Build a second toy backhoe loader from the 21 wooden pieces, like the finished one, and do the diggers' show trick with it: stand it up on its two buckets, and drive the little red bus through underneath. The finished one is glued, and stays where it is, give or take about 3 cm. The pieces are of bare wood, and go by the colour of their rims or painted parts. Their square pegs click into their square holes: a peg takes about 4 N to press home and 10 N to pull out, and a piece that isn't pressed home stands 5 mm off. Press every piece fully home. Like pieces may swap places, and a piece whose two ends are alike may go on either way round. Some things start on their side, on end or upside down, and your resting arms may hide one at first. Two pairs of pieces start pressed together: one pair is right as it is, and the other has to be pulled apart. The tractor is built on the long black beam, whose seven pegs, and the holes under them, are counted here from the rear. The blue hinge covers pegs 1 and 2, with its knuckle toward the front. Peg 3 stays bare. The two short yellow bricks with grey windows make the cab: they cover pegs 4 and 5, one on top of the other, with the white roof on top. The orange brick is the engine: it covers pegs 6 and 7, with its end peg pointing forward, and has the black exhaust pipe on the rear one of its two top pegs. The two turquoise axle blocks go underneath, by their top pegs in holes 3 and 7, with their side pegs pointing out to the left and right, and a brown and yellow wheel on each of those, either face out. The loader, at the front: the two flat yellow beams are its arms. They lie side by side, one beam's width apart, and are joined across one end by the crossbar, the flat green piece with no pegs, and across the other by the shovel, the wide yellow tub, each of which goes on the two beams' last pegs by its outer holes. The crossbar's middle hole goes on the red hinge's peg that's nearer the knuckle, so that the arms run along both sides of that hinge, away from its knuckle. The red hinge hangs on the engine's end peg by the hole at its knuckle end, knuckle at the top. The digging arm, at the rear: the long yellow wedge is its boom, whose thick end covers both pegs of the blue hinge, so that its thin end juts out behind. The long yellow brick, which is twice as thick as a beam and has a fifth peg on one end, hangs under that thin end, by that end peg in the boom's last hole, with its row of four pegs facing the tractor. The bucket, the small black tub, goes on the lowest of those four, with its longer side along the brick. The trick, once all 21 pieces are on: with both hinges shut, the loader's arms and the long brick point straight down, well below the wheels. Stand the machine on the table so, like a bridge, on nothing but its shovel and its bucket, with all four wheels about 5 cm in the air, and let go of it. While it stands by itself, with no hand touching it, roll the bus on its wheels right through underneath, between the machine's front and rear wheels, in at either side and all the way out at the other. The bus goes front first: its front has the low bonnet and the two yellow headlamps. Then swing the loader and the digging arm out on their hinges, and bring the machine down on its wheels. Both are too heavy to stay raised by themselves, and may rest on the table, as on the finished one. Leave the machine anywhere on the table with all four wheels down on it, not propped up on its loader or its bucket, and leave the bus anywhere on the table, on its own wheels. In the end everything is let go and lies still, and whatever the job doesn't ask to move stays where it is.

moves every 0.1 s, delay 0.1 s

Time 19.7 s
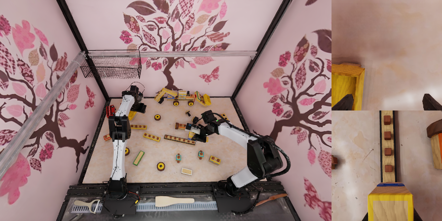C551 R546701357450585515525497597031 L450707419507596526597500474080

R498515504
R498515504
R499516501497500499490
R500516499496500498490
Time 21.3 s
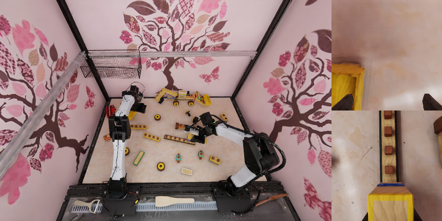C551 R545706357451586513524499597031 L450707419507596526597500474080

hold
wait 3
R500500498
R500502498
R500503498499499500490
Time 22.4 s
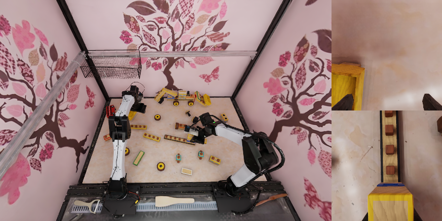C551 R545707357451586512524500597031 L450707419507596526597500474080

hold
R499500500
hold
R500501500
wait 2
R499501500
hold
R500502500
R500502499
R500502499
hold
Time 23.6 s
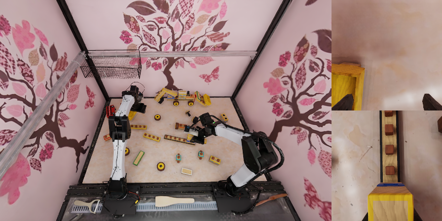C551 R545707357451586513524499597031 L450707419507596526597500474080

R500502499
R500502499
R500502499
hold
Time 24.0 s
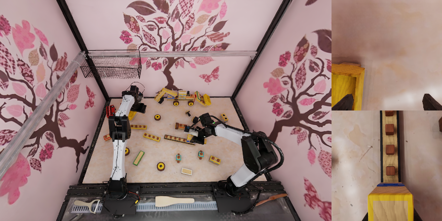C551 R545708357451586512524500597031 L450707419507596526597500474080

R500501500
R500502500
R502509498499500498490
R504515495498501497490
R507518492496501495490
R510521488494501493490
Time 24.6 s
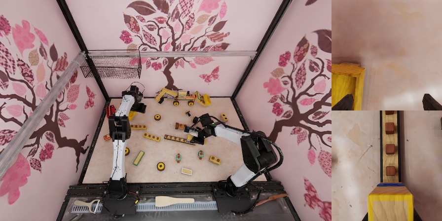C551 R545709357451586512524500597031 L450707419507596526597500474080

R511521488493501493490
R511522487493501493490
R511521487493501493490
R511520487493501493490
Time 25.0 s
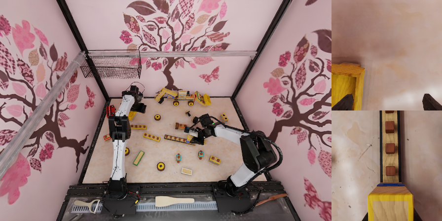C551 R545710357451586512524500597031 L450707419507596526597500474080

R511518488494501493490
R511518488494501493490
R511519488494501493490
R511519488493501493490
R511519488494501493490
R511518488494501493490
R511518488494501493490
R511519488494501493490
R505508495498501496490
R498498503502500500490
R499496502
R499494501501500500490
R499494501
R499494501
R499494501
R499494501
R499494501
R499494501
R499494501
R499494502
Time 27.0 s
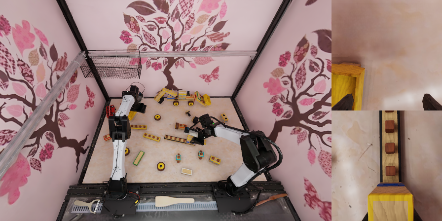C551 R545710356451587511524501597031 L450707419507596526597500474080

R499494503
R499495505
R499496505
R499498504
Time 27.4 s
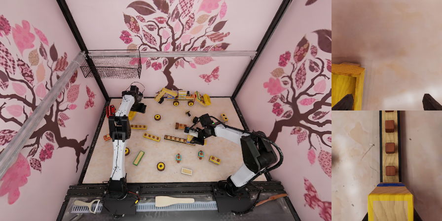C551 R544709356451586511523500597031 L450707419507596526597500474080

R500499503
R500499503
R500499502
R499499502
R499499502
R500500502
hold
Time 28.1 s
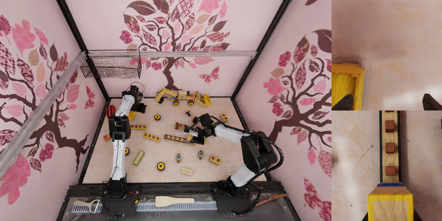C551 R544708357451586512524499597031 L450707419507596526597500474080

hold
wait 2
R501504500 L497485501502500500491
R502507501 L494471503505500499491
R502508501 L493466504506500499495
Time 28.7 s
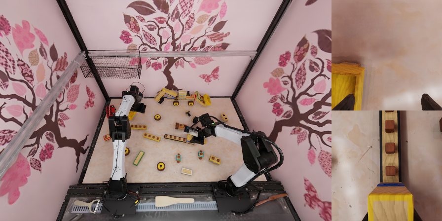C551 R544708357451586513524498597031 L450706419507597525597500474072

R502508499499501500529 L487458497507502498500
R502509497498501499529 L481453489507503497500
R503509495497500499520 L482461489505502497500
R503510493496500499500 L475475486508504496500
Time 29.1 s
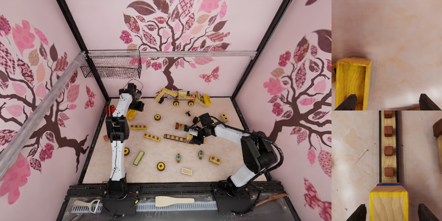C551 R544708359450585516524496597058 L447697417508595529596500473072

R504511493496500498500 L472492484509506495500
R503510493496500498500 L470500481510508495500
R505497495498500499500 L466498492516508495500
R507483498500500500500 L467498498520509496500
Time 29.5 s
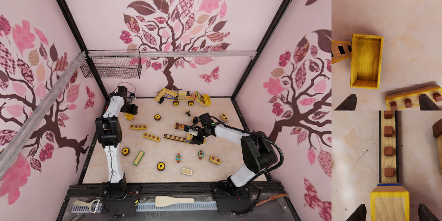C551 R544708359450585515524496597059 L436697407513594531595497470072

R507476500 L474499500519510497500
R509468500 L486508509516509498500
R510465500503499501500 L495516518514507498500
R514465496 L504518522511506498500
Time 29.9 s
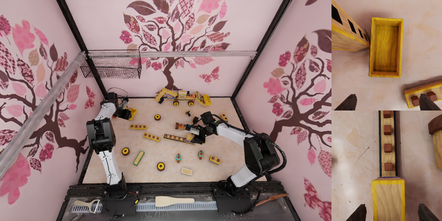C551 R547702359451585516525496597059 L427702405516590540594499465072

R516464493 L509518522508505498500
R525470495500503502500 L508514518505504498500
R534476497500507504500 L508514511503503498500
R527485497499506503500 L506511507502502498500
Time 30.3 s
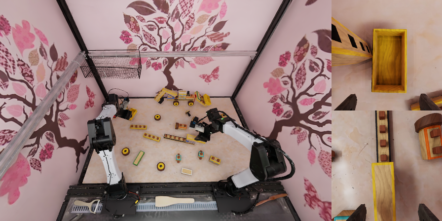C551 R555694359451585521530494595059 L429704409517588545593501463072

R524497503500508505500 L504508506502502498500
R523507508500511506500 L504509504501502497500
R521508510501511507500 L504510503500502497500
R525505518504514508500 L504510502
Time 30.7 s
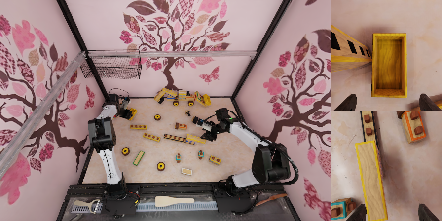C551 R565695361452584526542496591059 L429704410518587547593501462072

R525502523506515509500 L502509500
R522501521505514509500 L501504500
R525501523506515509500
R526501525507515509500
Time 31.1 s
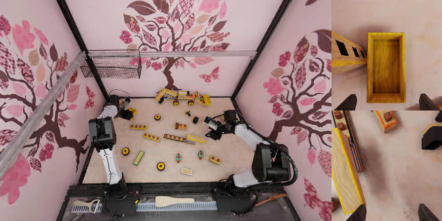C551 R574697367453580538556494583059 L430707410520587545592499461072

R524503522506514509500
R526503523506514509500
R527502525507515509500
R525501524507514509500
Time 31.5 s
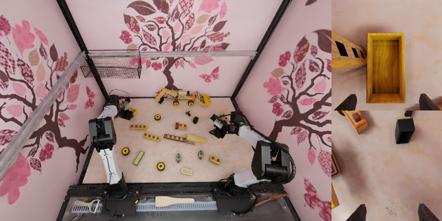C551 R584698373456575550569493572059 L430707410520587546592499461072

R527501525508515509500
R529500527509515509500
R527500525508514508500
R530499527509515508500
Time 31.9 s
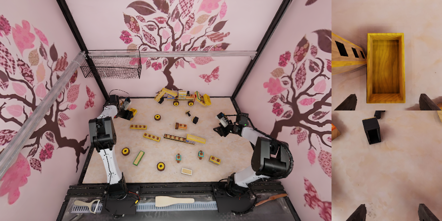C551 R594700379461569561581494559059 L430707410520587546592499461072

R531499528510515508500
R530499526510514508500
R532498527511515508500
R532495528512514507500
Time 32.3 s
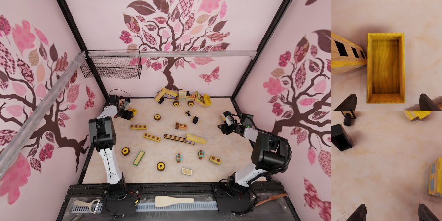C551 R604702386468563571589495545059 L430707410520587545592499461072

R532493529512514507500
R522492522510510505500
R520491520509508504500
R519490520510508503500
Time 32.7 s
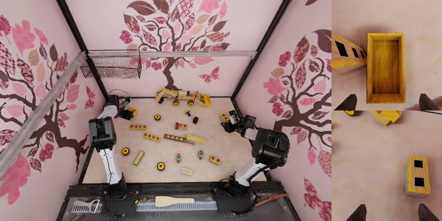C551 R612703391474557578594498533059 L430707410520587546592499461072

R521492520509508503500
R520492519508508503500
R518489517508506502500
R513489518508505500500
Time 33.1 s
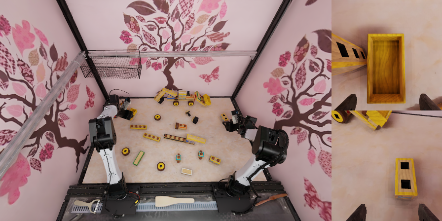C551 R616705393477554581596500527059 L430706410520587546592499461072

R510490519507504500500
R506492519506503499500
R505493519505502499500
R505493518505502499500
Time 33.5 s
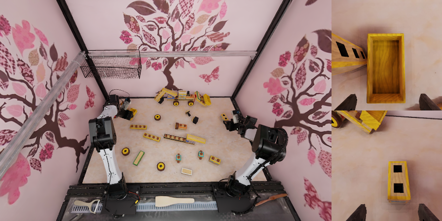C551 R618706396479552583597501524059 L430706410520587546592499461072

R504493516505502498500
R503492514505502498500
R503491512505502498500
R503490511505501498500
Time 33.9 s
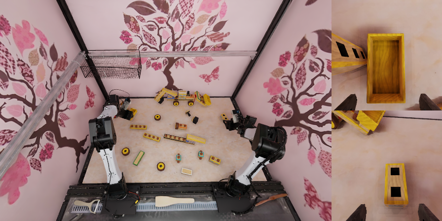C551 R618706397479551583597501524059 L430706410520587546592499461072

R503491511504501498500
R503492510504501498500
R503493509503501499500
R502495506
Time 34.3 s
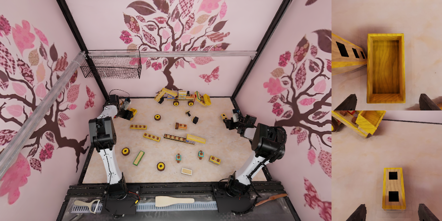C551 R618705399480549585597499523059 L430706410520587546592499461072

R501497503
hold
hold
hold
